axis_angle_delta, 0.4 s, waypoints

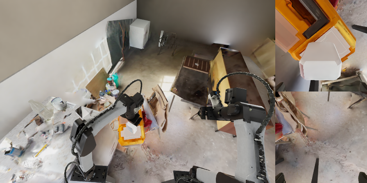R 278 -356 318, 48 -1 -88, 1 -100 1, 93. L 289 74 165, 8 -6 -99, -51 -86 1, 93. Camera -59 24 865, 66 3 -75, 5 -100 1

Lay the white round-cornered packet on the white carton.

right position: 0.0 0.0 0.0
left position: -0.7 0.6 -8.2; rotation: 0.56 0.83 -0.05 16.2; gripper: 9.3
